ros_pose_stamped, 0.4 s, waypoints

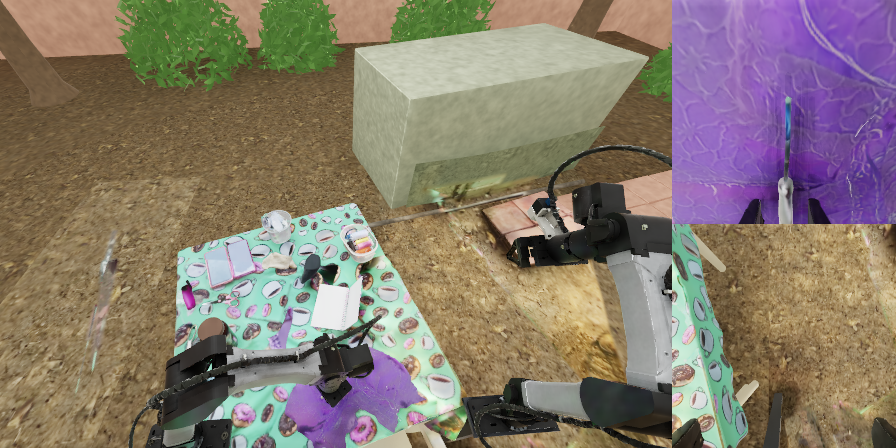R 272 -444 323, 47 0 -88, 0 -100 0, 93. L 87 51 25, 0 1 -100, -80 -60 -1, 26. Camera -81 25 875, 66 -2 -75, -6 -100 -2
right_pose: {position: {x: 0.2721, y: -0.4443, z: 0.3229}, orientation: {x: -0.971, y: -0.001, z: -0.240, w: 0.001}}
right_gripper: {position: 0.0932}
left_pose: {position: {x: 0.0868, y: 0.0505, z: 0.0251}, orientation: {x: -0.895, y: 0.445, z: 0.004, w: 0.006}}
left_gripper: {position: 0.0260}

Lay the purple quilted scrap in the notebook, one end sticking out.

right_pose: {position: {x: 0.2720, y: -0.4443, z: 0.3229}, orientation: {x: -0.971, y: -0.001, z: -0.240, w: 0.001}}
left_pose: {position: {x: 0.0909, y: 0.0595, z: 0.0539}, orientation: {x: -0.896, y: 0.444, z: 0.009, w: 0.007}}
left_gripper: {position: 0.0265}
